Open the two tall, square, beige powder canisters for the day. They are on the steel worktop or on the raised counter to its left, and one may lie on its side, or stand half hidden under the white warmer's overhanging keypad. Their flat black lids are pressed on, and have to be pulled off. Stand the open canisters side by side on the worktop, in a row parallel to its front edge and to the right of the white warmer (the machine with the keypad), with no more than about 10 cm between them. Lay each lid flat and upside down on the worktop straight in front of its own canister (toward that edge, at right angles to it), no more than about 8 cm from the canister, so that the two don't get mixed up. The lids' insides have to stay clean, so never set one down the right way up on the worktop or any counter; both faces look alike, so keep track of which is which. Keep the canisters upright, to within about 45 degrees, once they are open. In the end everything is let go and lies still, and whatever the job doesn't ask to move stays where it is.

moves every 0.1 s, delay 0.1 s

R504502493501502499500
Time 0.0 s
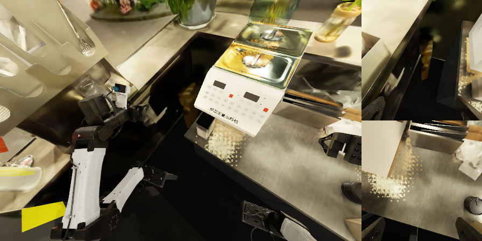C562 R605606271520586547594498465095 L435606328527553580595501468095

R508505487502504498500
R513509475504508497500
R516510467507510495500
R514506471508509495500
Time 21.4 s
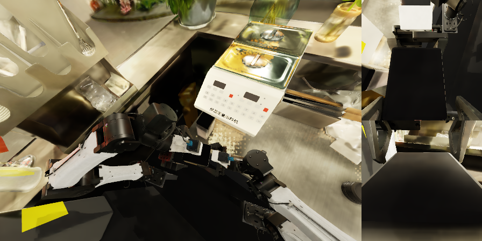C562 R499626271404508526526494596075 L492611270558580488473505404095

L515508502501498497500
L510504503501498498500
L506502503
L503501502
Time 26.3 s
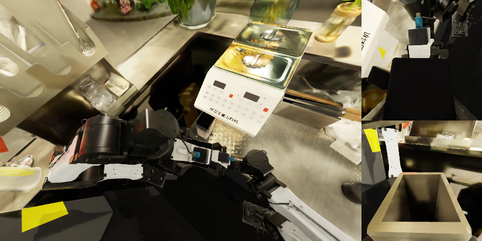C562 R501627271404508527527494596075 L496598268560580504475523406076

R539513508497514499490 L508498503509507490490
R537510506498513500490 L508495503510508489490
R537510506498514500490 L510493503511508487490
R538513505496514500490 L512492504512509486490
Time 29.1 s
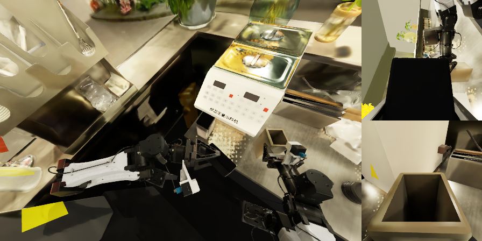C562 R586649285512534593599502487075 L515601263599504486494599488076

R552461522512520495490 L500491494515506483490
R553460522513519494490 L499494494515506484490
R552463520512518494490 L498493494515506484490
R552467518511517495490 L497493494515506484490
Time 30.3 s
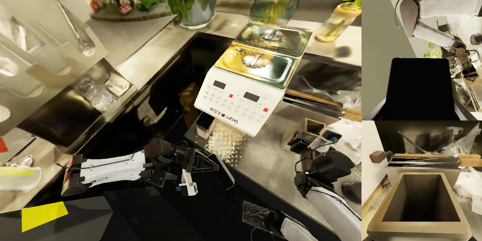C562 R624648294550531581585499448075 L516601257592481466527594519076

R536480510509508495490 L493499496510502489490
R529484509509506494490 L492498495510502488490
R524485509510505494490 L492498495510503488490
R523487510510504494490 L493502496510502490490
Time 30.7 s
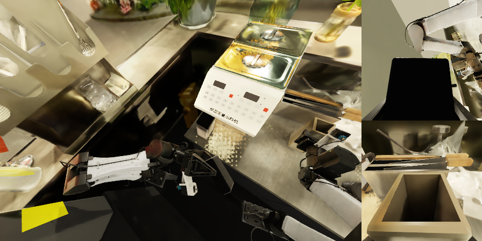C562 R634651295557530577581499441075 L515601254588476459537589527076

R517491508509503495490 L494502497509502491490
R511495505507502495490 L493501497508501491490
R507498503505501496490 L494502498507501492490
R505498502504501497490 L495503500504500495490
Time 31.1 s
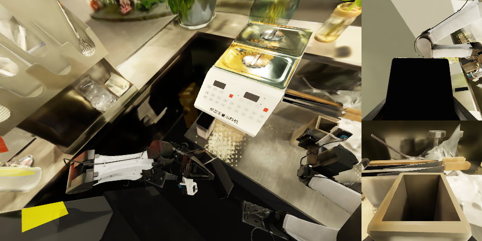C562 R637651297559524577579500439075 L514601252584472453546582533076

R503500500503501498490 L495502501503499496490
R503503500502501498490 L495502501502499496490
R503505499 L496504502502498497490
R502507499 L498504503
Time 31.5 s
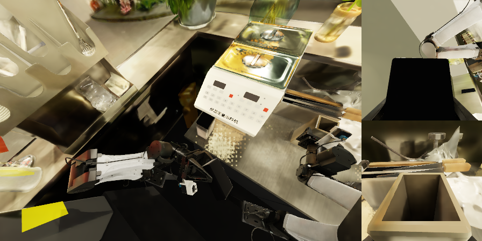C562 R638651297559522577579500439075 L513601251582471451550579535076

R501510498 L498504504
R501509497 L499504504
R501509497 L499504504
R500509496 L500504504
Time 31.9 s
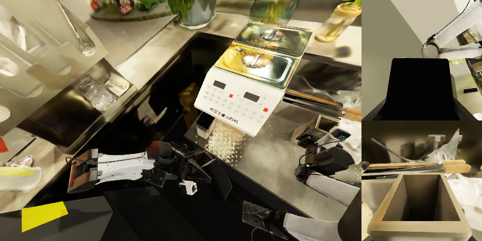C562 R638652298560520578579500439075 L512601251582470450551578536076

R500509496 L500502504
R500509496 L501500503
R500509496 L501500503
R501508497 L501500502
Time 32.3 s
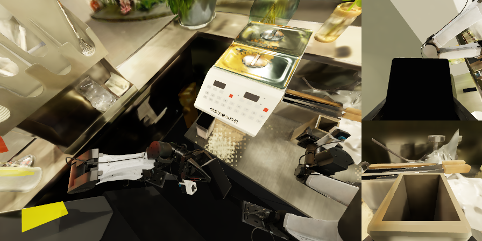C562 R638652298560519578579500439075 L512602252582470451550578537076

R501508497 L501500502
R501508497
R500508498
R500507498497501501490
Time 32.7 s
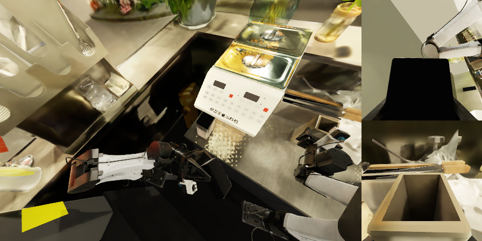C562 R638652298560518578579500439075 L512602252582470452550579537076

R500507498497501501490
R500507498497501501490
R500507498
R500507498
R500507498
R500507498
R500507498
R500507498
R500506498
R500506498498501501520
R500506498498501501520
R500506498498501501518
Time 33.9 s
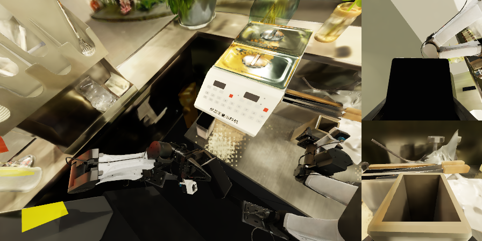C562 R639652297562518576578498437093 L512602252583470452550579537076

R497506501499498503500
R495505503500497504500
R495505503500497504500
R494503500499497504500
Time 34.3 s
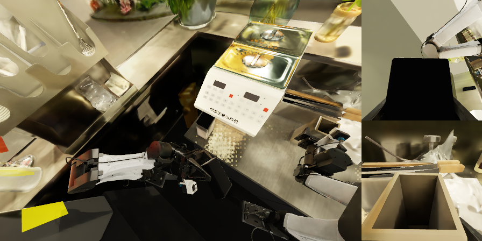C562 R640653296563519575577497436093 L512602252583470452550579537076

R492500497499497504500
R491497494498498504500
R490491492499499503500
R491489491499499503500
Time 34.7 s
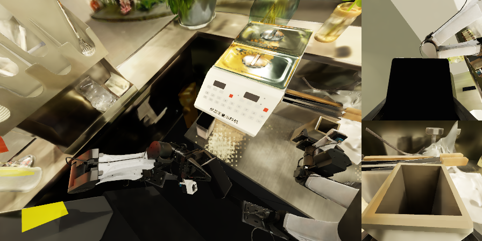C562 R638655295561524576578498438093 L512602252583470452550579537076

R490492490498499504500
R488494486496499505500
R485494483494499506500
R477491485494496508500
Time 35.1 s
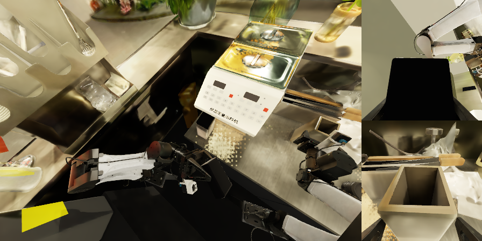C562 R634651291560528575578498438094 L512602252583470452550579537076

R471491489493492510500
R464494493492488513500
R460496495491486514500
R456492498492484515500
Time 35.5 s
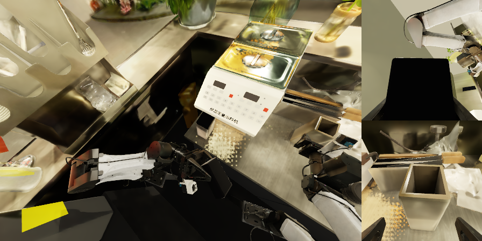C562 R628647287554535577582500442094 L512602252583470452550579537076

R453486500493482515500
R451483498494482515500
R449483496493481515500
R459489496494485512500
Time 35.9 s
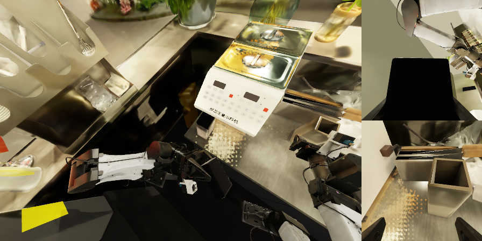C562 R616642286537545581589507455094 L512602252583470452550579537076

R459489493494486512500
R457488491494485513500
R459484492496486511500
R457477491497485511500
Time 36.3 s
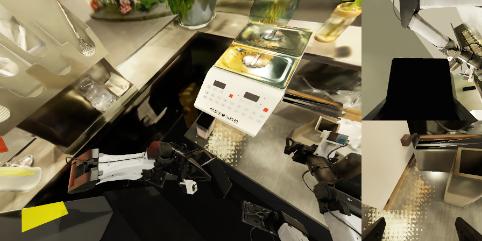C562 R603638284519554582593516468094 L512602252583470452550579537076

R455478489497485512500
R455478488496485512500
R453477485496484512500
R452477483496484513500
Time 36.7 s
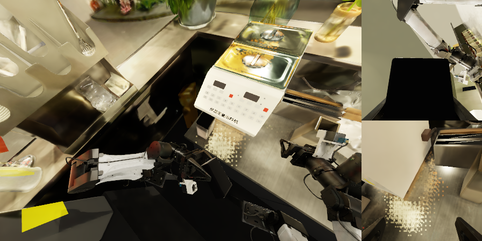C562 R594633282505557582595523478094 L512602252583470452550579537076

R450477481495484513500
R450476479495483513500
R450475477495483513500
R452475476495484514500
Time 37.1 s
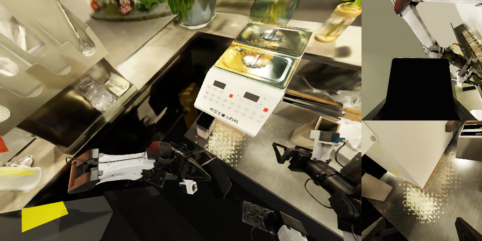C562 R581627278487560579594532491094 L512602252583470452550579537076

R451475474495483514500
R452475472495483514500
R453475472495483514500
R453474470494483514500
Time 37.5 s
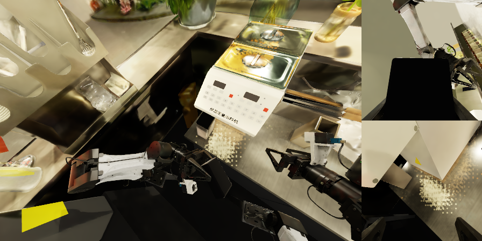C562 R567620271467562572590543505094 L512602252583470452550579537076

R454473469494483514500
R456473468495484514500
R457473467494484514500
R458474465494483514500
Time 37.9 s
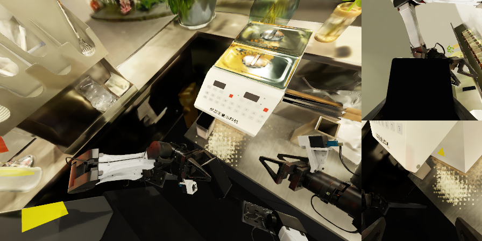C562 R557613265452560564585551515094 L512602252583470452550579537076

R461473467494484514500
R459470463493482515500
R456468459491479517500
R454465455490478518500
